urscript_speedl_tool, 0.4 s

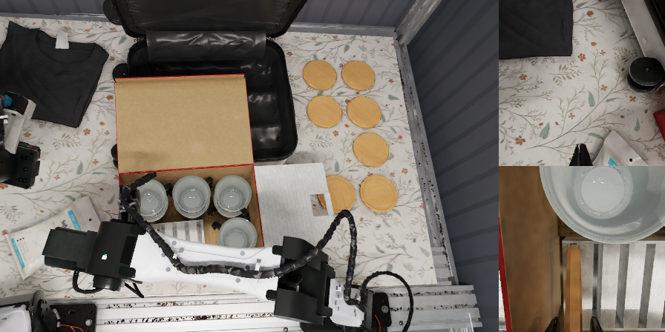R -120 775 124, -3 97 26, 99 0 12, 22. L -311 704 278, 13 83 55, 98 -1 -22, 0. Camera 886, 11 93 36, 99 -12 0

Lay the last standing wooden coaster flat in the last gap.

speedl(in_tool([0.001, 0.000, 0.000, 0.00, 0.00, 0.00]), a=5) # right
rq_move(255) # right
speedl(in_tool([0.000, 0.000, 0.000, 0.00, 0.00, 0.00]), a=5) # left
rq_move(255) # left
